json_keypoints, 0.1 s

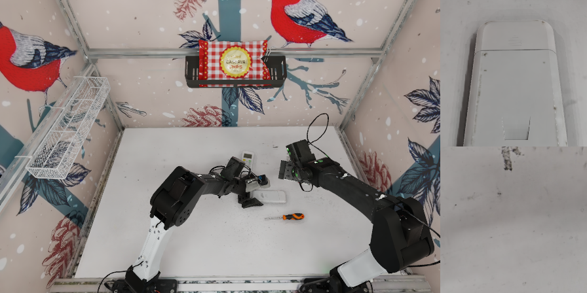R 377 -225 126, 54 -13 -83, -23 -97 1, 85. L 339 -96 19, 0 -81 -59, -100 3 -4, 79. Camera -126 70 885, 64 -1 -77, -1 -100 0
{"right": {"points": [311.2, -208.7, 225.5, 388.6, -173.6, 125.7, 364.7, -276.0, 126.6]}, "left": {"points": [339.7, 1.4, 88.8, 289.5, -94.2, 16.7, 388.7, -97.6, 20.5]}}

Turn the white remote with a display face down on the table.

{"right": {"points": [311.2, -208.7, 225.4, 388.8, -173.0, 125.7, 364.6, -276.5, 126.5]}, "left": {"points": [339.7, 9.8, 100.5, 289.3, -86.1, 28.7, 388.8, -89.6, 32.7]}}
